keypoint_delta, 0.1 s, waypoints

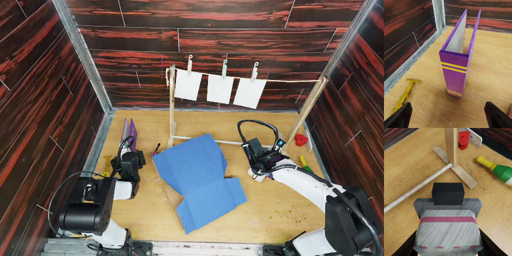R 321 764 433, 47 70 54, 70 8 -71, 70. L -301 806 485, -39 41 83, 92 7 39, 91. Camera 893, 0 78 63, 100 0 0

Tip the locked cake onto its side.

R500493486537452506486446571 L500500500504500502496499498
